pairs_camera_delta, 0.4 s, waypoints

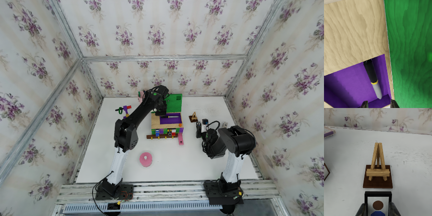R 271 127 972, -16 -55 82, 99 -13 11, 29. L 13 32 926, 24 37 90, 8 -93 36, 26. Camera 884, 0 -64 -77

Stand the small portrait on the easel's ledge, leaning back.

R: position x=-2 y=-26 z=-7 rotation rx=+6.2 ry=-1.7 rz=+0.2 grip=-29 | L: position x=-11 y=+13 z=+10 rotation rx=-3.5 ry=-2.0 rz=+0.5 grip=+1
